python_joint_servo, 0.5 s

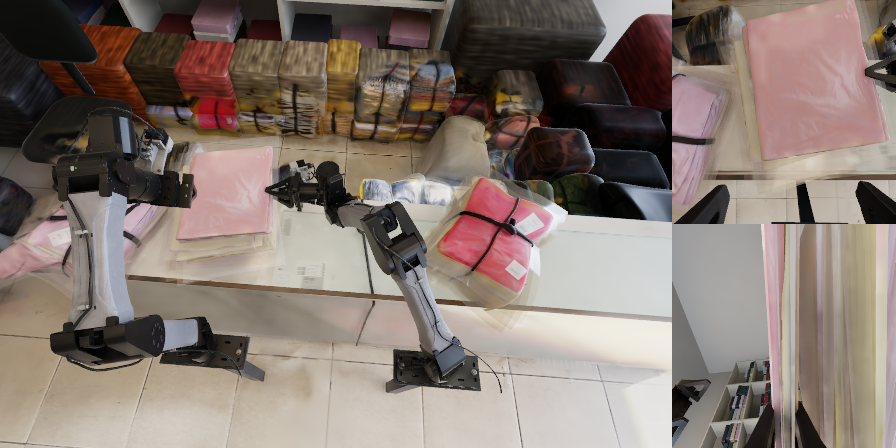R joints 36 143 96 42 -55 89, 416 179 126, 0 100 -6, -8 -6 -100, 14. L joints 13 76 98 -84 6 11, 274 338 317, 47 2 -88, 1 -100 -1, 92. Camera -111 -38 937, 48 3 -88, 8 -100 1
right.servo_j([0.624, 2.495, 1.670, 0.725, -0.960, 1.550])
right.gripper.move(0.014)
left.servo_j([0.222, 1.332, 1.717, -1.463, 0.104, 0.197])
left.gripper.move(0.092)

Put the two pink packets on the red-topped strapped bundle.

right.servo_j([0.622, 2.445, 1.662, 0.751, -0.988, 1.544])
right.gripper.move(0.008)
